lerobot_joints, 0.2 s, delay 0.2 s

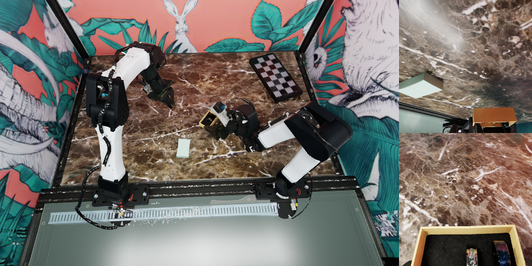R joints 36 92 20 45 -16 -7, 277 -51 74, 55 71 -45, 79 -62 0, 75. L joints -18 123 106 -82 27 -68, 336 113 117, -27 -40 -88, 79 -61 3, 16. Camera -182 27 844, 47 -3 -88, -5 -100 1
{"right_j1.pos": 36.1, "right_j2.pos": 92.3, "right_j3.pos": 20.5, "right_j4.pos": 45.0, "right_j5.pos": -15.6, "right_j6.pos": -7.0, "right_grip.pos": 78, "left_j1.pos": -17.9, "left_j2.pos": 122.5, "left_j3.pos": 106.2, "left_j4.pos": -82.2, "left_j5.pos": 27.2, "left_j6.pos": -68.1, "left_grip.pos": 16}

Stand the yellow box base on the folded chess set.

{"right_j1.pos": 32.3, "right_j2.pos": 86.2, "right_j3.pos": 20.9, "right_j4.pos": 35.7, "right_j5.pos": -15.3, "right_j6.pos": -6.8, "right_grip.pos": 76, "left_j1.pos": -17.9, "left_j2.pos": 122.5, "left_j3.pos": 106.2, "left_j4.pos": -82.2, "left_j5.pos": 27.2, "left_j6.pos": -68.1, "left_grip.pos": 17}
